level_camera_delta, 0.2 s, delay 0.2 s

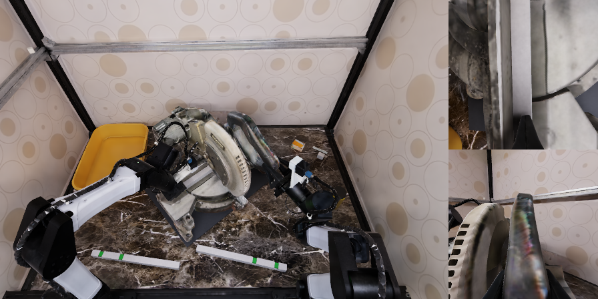R 138 617 462, -63 -27 73, 75 0 66, 37. L -166 757 462, 24 91 35, 63 12 -76, 0. Camera 882, -1 77 64, 100 1 0

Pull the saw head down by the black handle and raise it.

R504482507488503494494 L494526497493498507500
